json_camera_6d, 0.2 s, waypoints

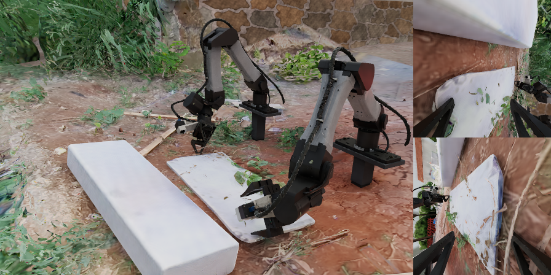R -17 35 1395, -6 79 -60, -33 56 76, 93. L 111 193 924, -66 37 66, -24 -93 28, 93. Camera 550, 0 -94 -33
{"right": {"position": [-0.017, 0.035, 1.395], "rotation": [-0.943, -0.241, -0.230, -0.328, 0.557, 0.763], "gripper": 0.093}, "left": {"position": [0.111, 0.193, 0.924], "rotation": [-0.715, -0.026, -0.699, -0.244, -0.927, 0.284], "gripper": 0.093}}

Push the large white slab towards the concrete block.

{"right": {"position": [-0.010, 0.043, 1.397], "rotation": [-0.949, -0.207, -0.236, -0.313, 0.558, 0.768], "gripper": 0.093}, "left": {"position": [0.110, 0.205, 0.928], "rotation": [-0.721, -0.041, -0.692, -0.227, -0.929, 0.291], "gripper": 0.093}}
